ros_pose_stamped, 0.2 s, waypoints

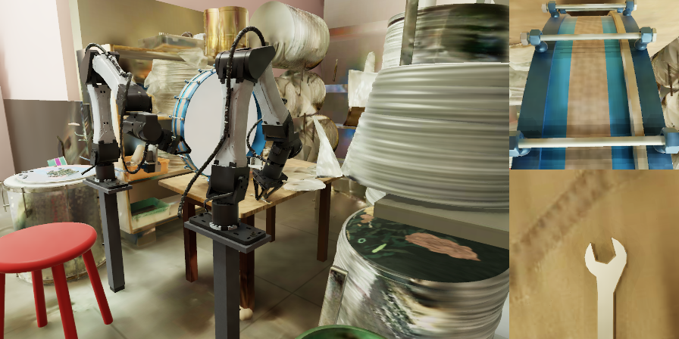R 270 -196 13, 4 43 -90, 99 -14 -3, 32. L 140 53 160, 89 -2 -46, 7 99 9, 93. Camera -487 -828 325, 73 64 -22, 66 -75 0
right_pose: {position: {x: 0.2699, y: -0.1960, z: 0.0130}, orientation: {x: -0.740, y: -0.636, z: -0.156, w: 0.154}}
right_gripper: {position: 0.0322}
left_pose: {position: {x: 0.1405, y: 0.0533, z: 0.1596}, orientation: {x: 0.051, y: 0.852, z: 0.020, w: 0.521}}
left_gripper: {position: 0.0932}

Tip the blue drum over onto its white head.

right_pose: {position: {x: 0.2714, y: -0.1980, z: 0.0081}, orientation: {x: -0.741, y: -0.639, z: -0.152, w: 0.139}}
right_gripper: {position: 0.0318}
left_pose: {position: {x: 0.1435, y: 0.0520, z: 0.1595}, orientation: {x: 0.050, y: 0.850, z: 0.008, w: 0.525}}
